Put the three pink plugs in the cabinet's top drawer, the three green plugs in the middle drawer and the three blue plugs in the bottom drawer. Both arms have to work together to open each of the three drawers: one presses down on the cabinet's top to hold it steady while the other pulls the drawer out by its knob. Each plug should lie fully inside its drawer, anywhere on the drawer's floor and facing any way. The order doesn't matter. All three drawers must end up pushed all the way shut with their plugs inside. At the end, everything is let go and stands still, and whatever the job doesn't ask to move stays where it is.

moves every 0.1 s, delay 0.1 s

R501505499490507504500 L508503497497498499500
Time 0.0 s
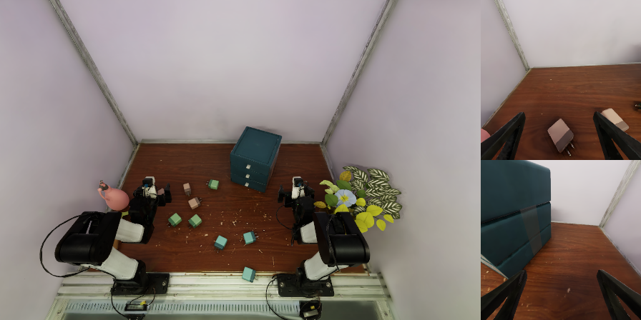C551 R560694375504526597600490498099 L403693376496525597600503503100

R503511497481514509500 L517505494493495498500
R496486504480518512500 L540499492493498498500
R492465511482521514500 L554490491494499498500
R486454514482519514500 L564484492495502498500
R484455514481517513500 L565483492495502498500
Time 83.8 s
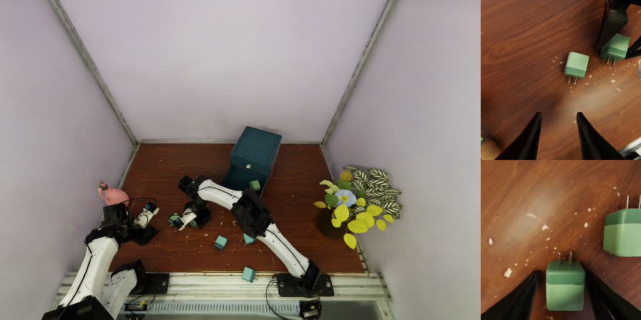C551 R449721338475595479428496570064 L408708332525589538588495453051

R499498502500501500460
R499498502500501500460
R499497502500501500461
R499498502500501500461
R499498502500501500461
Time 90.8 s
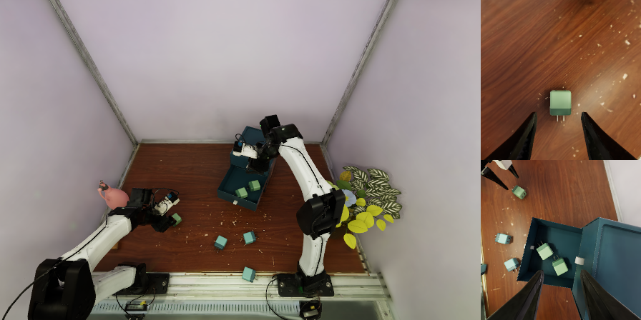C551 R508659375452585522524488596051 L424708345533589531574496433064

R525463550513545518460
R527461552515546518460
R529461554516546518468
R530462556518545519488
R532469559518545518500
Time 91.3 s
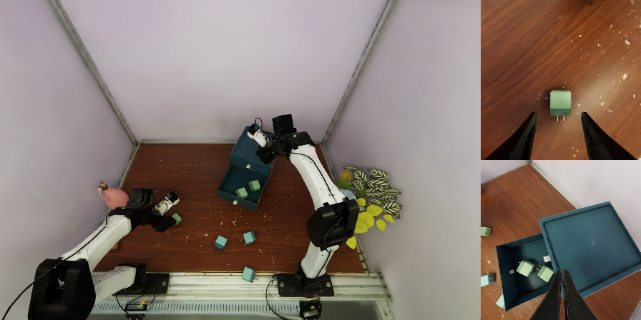C551 R517654390460575553571489569001 L424708345533589531574496433064

R534475560518544518500
R531479558518541516500
R529484556518537515500
R518498541513524511500
R508512526507513507500
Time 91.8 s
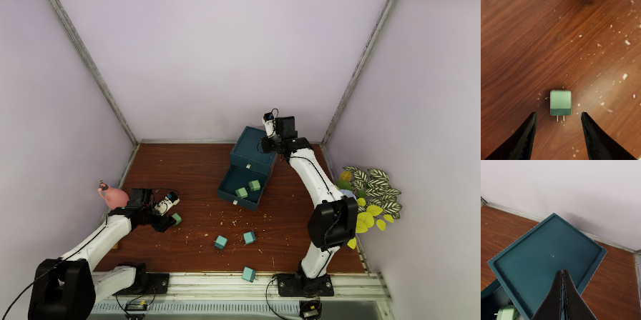C551 R527653407480562576595494529000 L424708345533589531574496433064

R504508515505506504500
R502496513506504503500
R502487513508503503500
R502486513507503503500
R502488511507503503500
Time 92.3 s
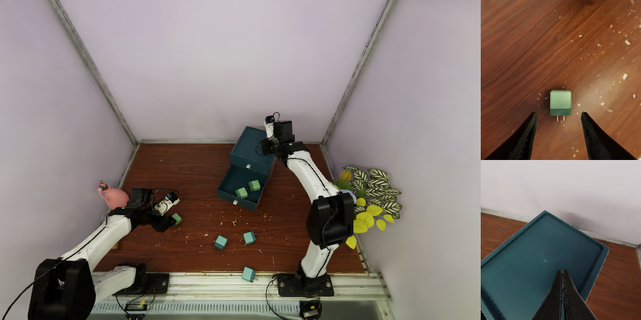C551 R528658409483562577597496524000 L424708345533589531574496433064

R502489511506503503500
R502491510505503502500
R502494507504502501500
R501496504
R500498502
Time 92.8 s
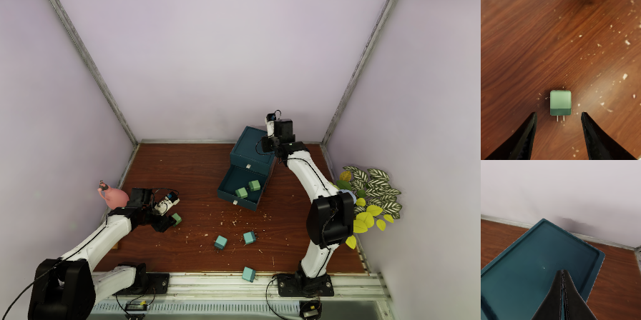C551 R529655412484558580598497522000 L424708345533589531574496433064

hold
hold
hold
R500502499
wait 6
L502508508503498500500
L503516516505497500500
L505526515504497500500
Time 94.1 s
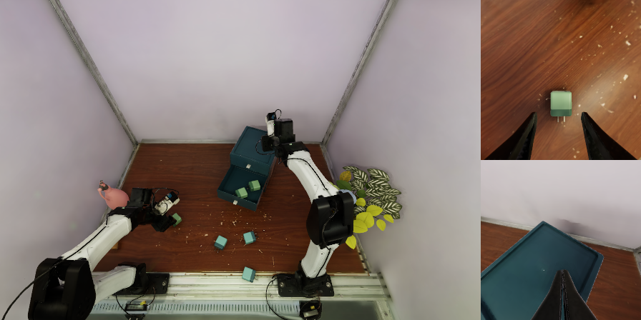C551 R529655412484557581598497521000 L425708346534589532574496433064

L505533509502497501500
L504530503501498501500
L503525501500499500500
L500515500
L500508497500500500500
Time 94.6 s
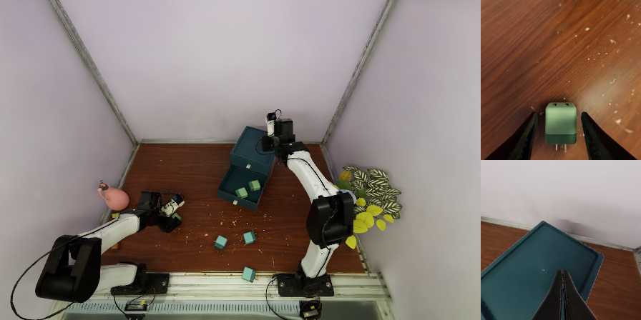C551 R529655412484557581598497521000 L427718348534589531574496433064

L499504496
L499504495
L499504495499500500460
L500504495499500500460
L500504495499500500460
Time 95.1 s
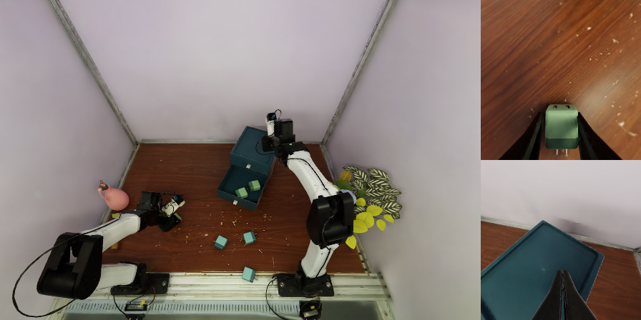C551 R529655412484557581598497521000 L427719348534589532574496433043

L500504495499500500460
L499504495499500500460
L499504495499500501460
L499504495
L499504495
